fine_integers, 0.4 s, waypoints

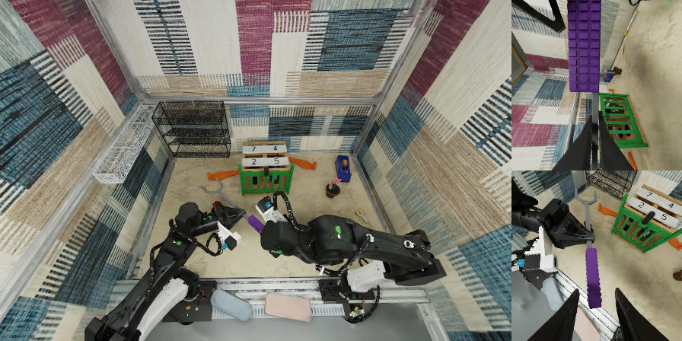R 115 1 329, 56 41 -72, 61 -79 1, 49. L 203 92 265, 38 -92 -13, -19 6 -98, 7. Camera -124 30 897, 64 1 -77, -1 -100 -2
11491,75,32871,-25732,-8825,-10433,4857,20304,9207,26467,-6051,21642,-19607,688

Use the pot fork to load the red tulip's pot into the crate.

11491,75,32872,-25725,-8803,-10427,4778,19711,7286,27883,-3668,20540,-20466,0
